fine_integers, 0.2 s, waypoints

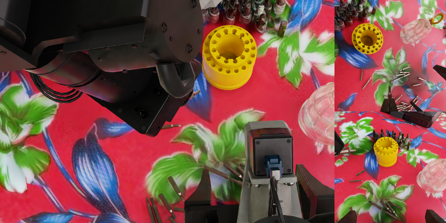R 229 52 66, 48 70 -53, 82 -57 0, 78. L 217 142 109, 46 -23 -86, 16 -93 34, 3. Camera 43 -74 833, 20 27 -94, 80 -60 0
22918,5187,6606,-21306,-11229,-11888,7807,21659,14158,10942,27500,3385,6318,295

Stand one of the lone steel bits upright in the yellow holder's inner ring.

22912,5188,6638,-21339,-11191,-11839,7720,22617,13597,12085,26562,5675,4109,0
